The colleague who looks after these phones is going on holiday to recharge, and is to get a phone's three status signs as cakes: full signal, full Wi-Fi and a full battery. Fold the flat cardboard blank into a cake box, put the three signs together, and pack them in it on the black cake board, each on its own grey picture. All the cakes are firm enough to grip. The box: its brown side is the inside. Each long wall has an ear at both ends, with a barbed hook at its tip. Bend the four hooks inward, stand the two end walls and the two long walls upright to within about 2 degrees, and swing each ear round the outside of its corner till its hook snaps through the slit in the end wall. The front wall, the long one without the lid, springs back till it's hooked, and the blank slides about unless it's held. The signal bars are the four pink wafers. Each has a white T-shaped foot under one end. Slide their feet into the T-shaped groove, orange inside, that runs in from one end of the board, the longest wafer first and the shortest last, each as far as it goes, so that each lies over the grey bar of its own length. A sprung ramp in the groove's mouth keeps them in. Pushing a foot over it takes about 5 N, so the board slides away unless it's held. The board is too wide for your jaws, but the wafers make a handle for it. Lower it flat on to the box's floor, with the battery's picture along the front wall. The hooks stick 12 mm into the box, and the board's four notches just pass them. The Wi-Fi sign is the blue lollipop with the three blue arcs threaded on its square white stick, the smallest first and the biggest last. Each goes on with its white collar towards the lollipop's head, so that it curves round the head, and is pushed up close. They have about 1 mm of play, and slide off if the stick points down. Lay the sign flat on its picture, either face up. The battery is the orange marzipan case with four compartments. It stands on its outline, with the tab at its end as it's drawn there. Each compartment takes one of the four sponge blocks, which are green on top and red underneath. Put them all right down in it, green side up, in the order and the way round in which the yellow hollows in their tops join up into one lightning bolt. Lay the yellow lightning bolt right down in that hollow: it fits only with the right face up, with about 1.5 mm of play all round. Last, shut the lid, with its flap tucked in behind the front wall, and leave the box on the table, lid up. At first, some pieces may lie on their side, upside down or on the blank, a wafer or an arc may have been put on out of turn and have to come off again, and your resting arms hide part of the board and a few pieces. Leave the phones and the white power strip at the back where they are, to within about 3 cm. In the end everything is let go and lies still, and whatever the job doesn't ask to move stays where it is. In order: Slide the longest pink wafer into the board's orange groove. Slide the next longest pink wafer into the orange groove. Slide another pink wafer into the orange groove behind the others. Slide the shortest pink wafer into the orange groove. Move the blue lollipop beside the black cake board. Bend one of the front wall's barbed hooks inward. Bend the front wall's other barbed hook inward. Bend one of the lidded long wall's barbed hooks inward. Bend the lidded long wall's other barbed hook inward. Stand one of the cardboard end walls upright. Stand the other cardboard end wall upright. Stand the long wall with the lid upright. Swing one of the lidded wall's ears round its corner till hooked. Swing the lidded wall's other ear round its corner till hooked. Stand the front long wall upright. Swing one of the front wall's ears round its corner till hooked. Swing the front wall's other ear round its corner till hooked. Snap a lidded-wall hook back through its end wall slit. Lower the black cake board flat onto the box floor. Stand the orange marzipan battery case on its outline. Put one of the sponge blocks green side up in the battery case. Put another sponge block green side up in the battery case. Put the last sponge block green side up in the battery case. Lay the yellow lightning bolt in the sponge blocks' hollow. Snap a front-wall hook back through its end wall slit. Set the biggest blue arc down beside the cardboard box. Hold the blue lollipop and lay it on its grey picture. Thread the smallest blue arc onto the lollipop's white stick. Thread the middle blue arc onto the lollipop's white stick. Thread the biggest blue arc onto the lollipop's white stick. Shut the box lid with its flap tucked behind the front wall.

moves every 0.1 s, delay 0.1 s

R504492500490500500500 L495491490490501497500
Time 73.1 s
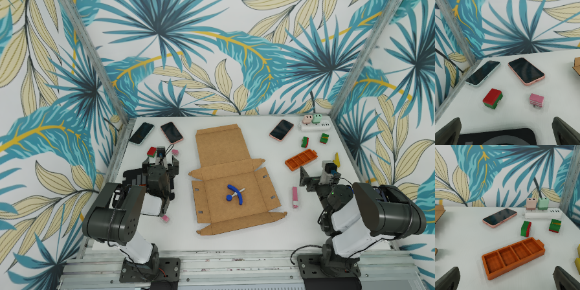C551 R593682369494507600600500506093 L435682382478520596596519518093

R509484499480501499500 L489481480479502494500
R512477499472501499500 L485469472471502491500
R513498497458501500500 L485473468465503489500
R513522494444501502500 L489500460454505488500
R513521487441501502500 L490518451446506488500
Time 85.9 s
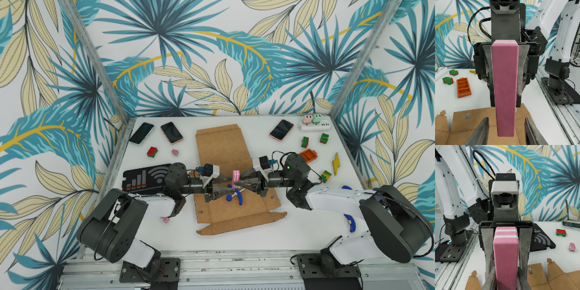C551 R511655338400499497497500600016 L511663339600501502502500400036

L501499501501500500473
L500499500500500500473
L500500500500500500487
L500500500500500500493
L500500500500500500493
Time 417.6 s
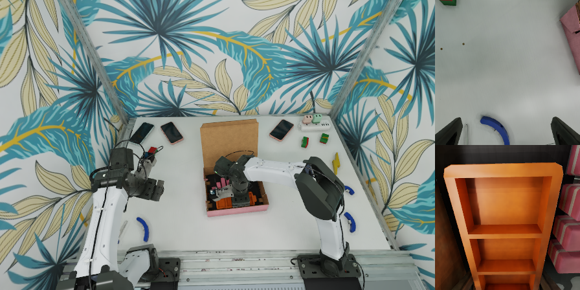C551 R517708344500600500491500600057 L436673340511591540597498477091

R500500502500500500505 L490512534498501501500
L486514549498502501492
L483511557500503502492
R500494500 L481505560503503503491
R500487499 L481502560505503503495
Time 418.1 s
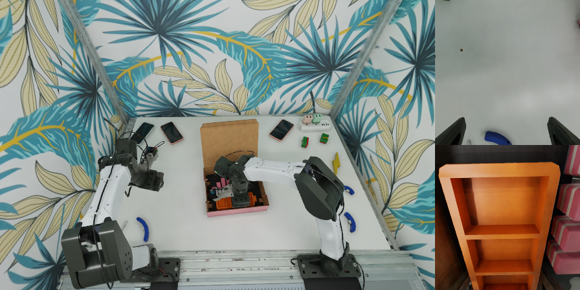C551 R517708344501600500491500600062 L432682353512594531597495477083

R500475499 L481505559503503503493
R498464501 L480508556501503503495
R497455501 L481509556500503503493
R499450500 L481510554500503503495
R501459499 L481510551499503503494
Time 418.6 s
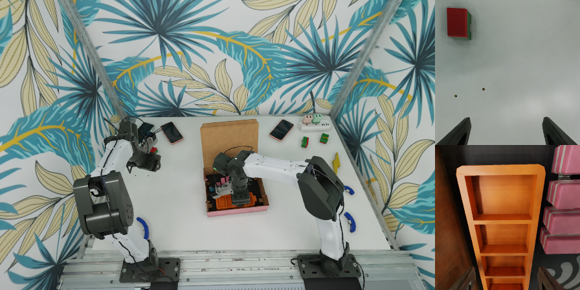C551 R517702344502600499491502600062 L425687376511595530597497475072

R502470498 L481511548499503503500
R503481498 L482510543498503502494
R502486498 L484511538497503502500
R500486500 L486511532496503501495
R498486501502500503500 L487511528495503501500
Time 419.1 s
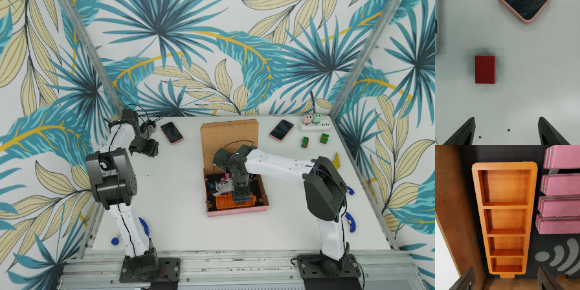C551 R517697344503600498491502600062 L419692397509595530596500472064

R498487501502500503500 L488511524494502501500
R498489502 L488511522494502501500
R498494501 L491520513495502500500
R498498501 L493528505495502500500
L495524497495501500500
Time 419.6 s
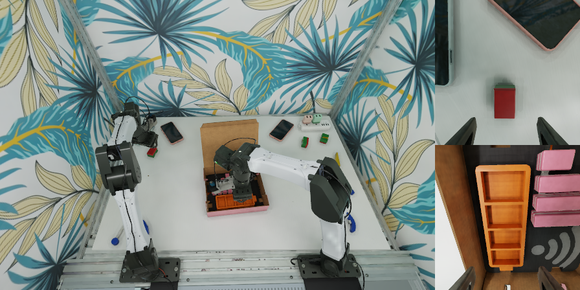C551 R517693344501600500491500600062 L415697409508596528596500471062

L496517497496501500500
L496509497
L496506498
R500502500 L496506498
L496506498
R500502499 L497505498
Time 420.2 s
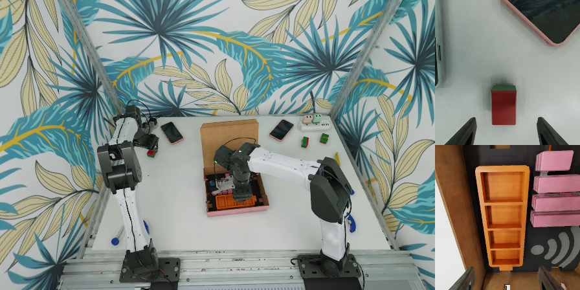C551 R517693344500600500491500600062 L415701409509596525596499471062

R499502499 L498503498
R500502499
hold
hold
hold
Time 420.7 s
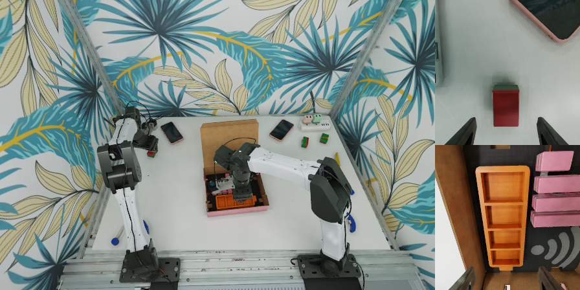C551 R517693344500600500491500600062 L414702408509597524595499470062

L500498501
L500498501
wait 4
L500509500500501500500
L501518501
L501523501
L502528500
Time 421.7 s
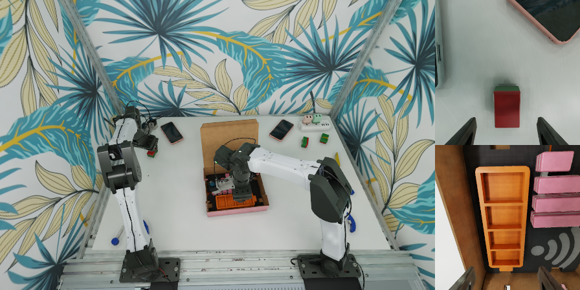C551 R517693344500600500491500600062 L414702409509596525595499470062

L502527500
L502523501
L503515501
L503510500
L503508499
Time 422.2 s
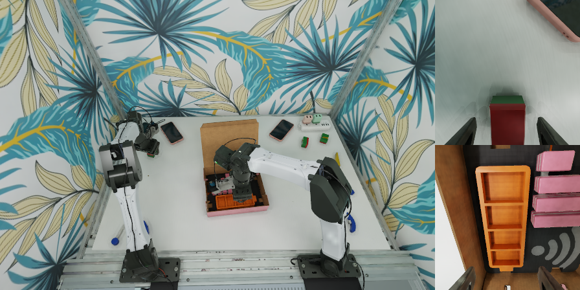C551 R517693344500600500491500600062 L414710409509597524595499470062

L503507498
L503508497
L503507497
L503506498
L503503499
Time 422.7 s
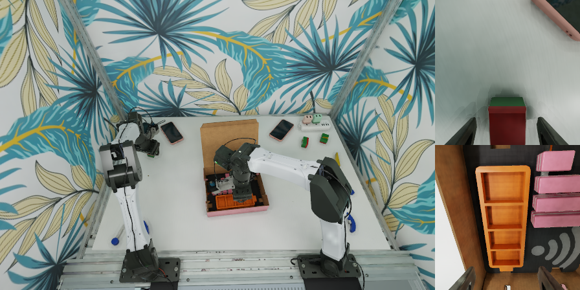C551 R517693344500600500491500600062 L414711409509597524595499470062

L502502500
L501502500
hold
hold
L500500500500501500479
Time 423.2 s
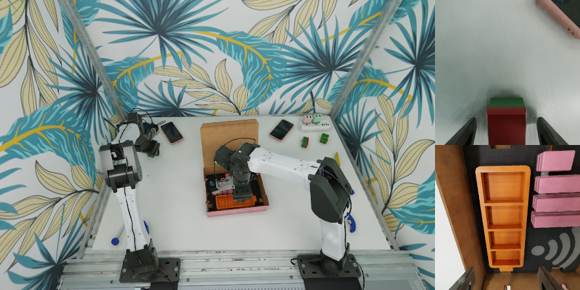C551 R517693344500600500491500600062 L414712409509597524595499470062

L500499500500501500479
L500499500500501500489
hold
hold
hold
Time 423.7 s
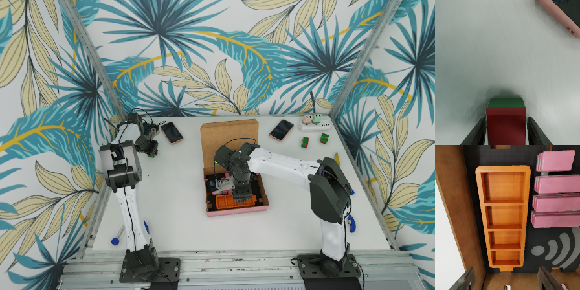C551 R517693344500600500491500600062 L414712409509597524595499469042

L501499500500500499483
L501499501500500499483
L500499501500500500491
L501499502501500500493
L500498502501500500493
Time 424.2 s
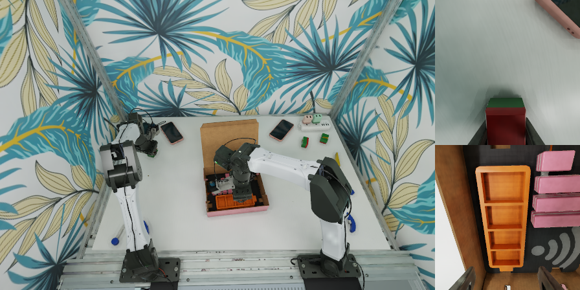C551 R517693344500600500491500600062 L414712409509597524595499469032

L500499501501500500493
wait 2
L501485499
L501471499
L505466498502499498490
L509465496504498497490
L514471490505496496490
L517470488506495495490
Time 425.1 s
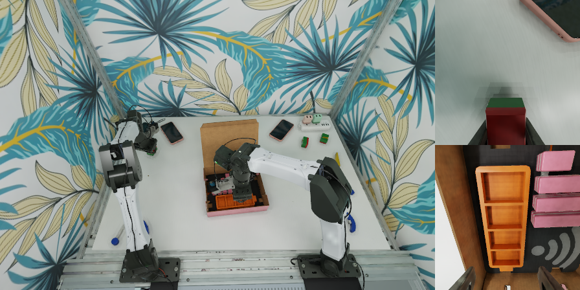C551 R517693344500600500491500600062 L415708408510597523595498469032

L521468490510494493490
L523467494513493491490
L526467492515491489490
L528466493516490488490
R500489500500501502500 L532465492517490485490
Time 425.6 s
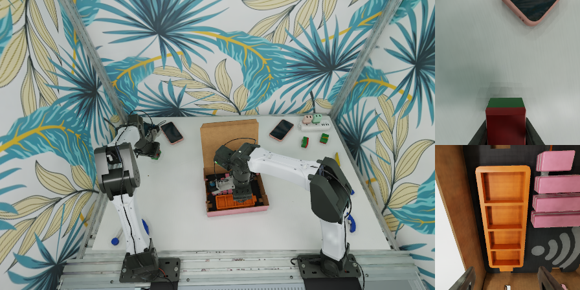C551 R517693344500600500491500600062 L423704399517595528596490475032

R501478500500501504500 L534463492518490484490
R501474499500502510500 L537462490517491481490
R501470500502503517500 L540460488517491479490
R501467499504504525500 L544459486517491476490
R500468499505504530500 L548458482516492473490
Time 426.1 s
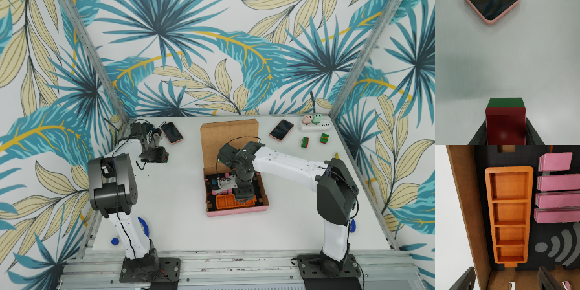C551 R518690342496600498492502600062 L434699391528587540596477483032

R496469500506504535500 L553455479514493469490
R491468502506504538500 L557453477513495466490
R489466503507504539500 L562451472510498462490
R487463504508504541500 L565449467508500460490
R486461504508504542500 L567447464504503458490
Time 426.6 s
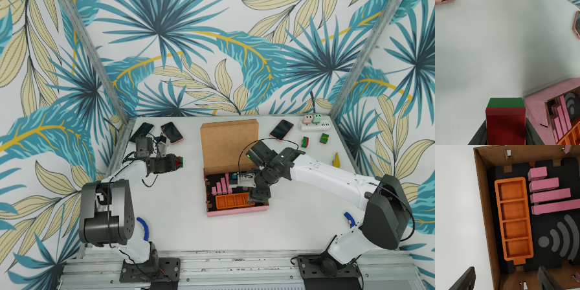C551 R524682339458591502502498600062 L457689377554566552581443487032

R487458504508504543500 L568446462502506458490
R487455504508504543500 L567445461498510459490
R488453504508504544500 L566446459496513460490
R490451503508504543500 L565446458492516462490
R491450503509504543500 L564446455490519464490
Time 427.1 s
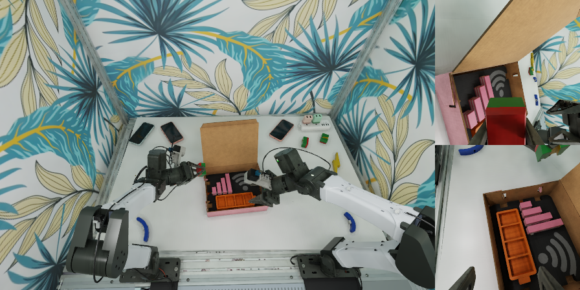C551 R525675337424564511512498599062 L484677360583536542545412487032

R493447503510504543504 L563444454489522467490
R494445502510504543500 L561444453488524469490
R497442503511504543500 L552450458488522475490
R499439502512505543500 L543458464488520480490
R499444503512503533500 L523467478494512486490
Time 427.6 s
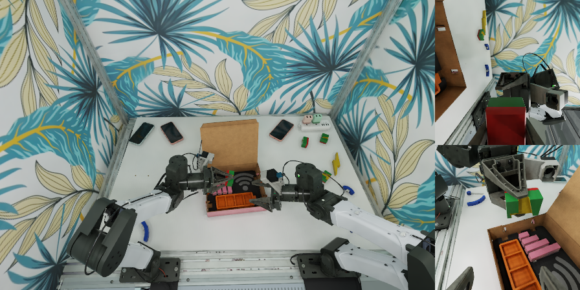C551 R526668335405526520522505598065 L510664343599509510510400498032

R499449503512502523500 L510472490499506490490
R499457505511501515500 L502476497503502492490
R501470503508501510500 L500479500505500494490
R501478502506501507500 L500482500505500495490
R501483502505501505500 L499485500505500496490
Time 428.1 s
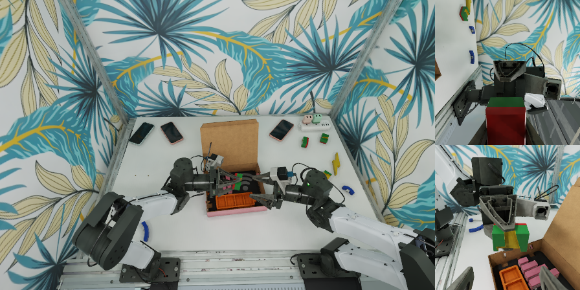C551 R525659335403504522522504597065 L515660338600502502502400505032

R501487502505501504500 L500486500504500496490
R502490502504501502500 L500489500504500497490
R501493502503501501500 L500492500503500498490
R501496501 L499495500
R500498500 L499497499
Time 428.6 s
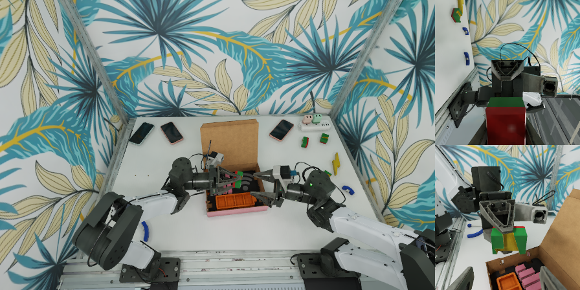C551 R525656336403500523523501597065 L515657338600499502499400501032

hold
hold
hold
L500502501
L500502501
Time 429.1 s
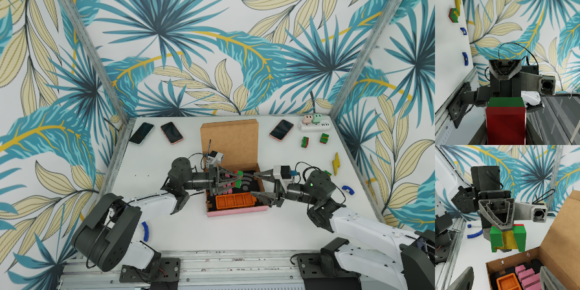C551 R526655336403500523523501597065 L515655338600498502498400500032

L500502500
L500502500
L500502500
L500502501
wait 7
R489499504
R478497507
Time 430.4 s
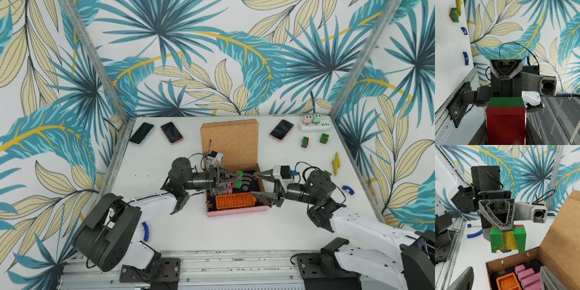C551 R525655336403500523523501597065 L515656338600498502498400501032

R473498509
R476498510
R481498510501503500500
R483496510502503501500
R489497508502503501500
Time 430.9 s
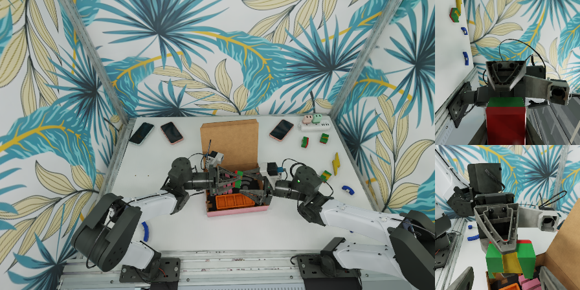C551 R516655338402502521521502598065 L515656338600498502498400501032

R495499506
R498499504
R499499502
R499500502
R498500501
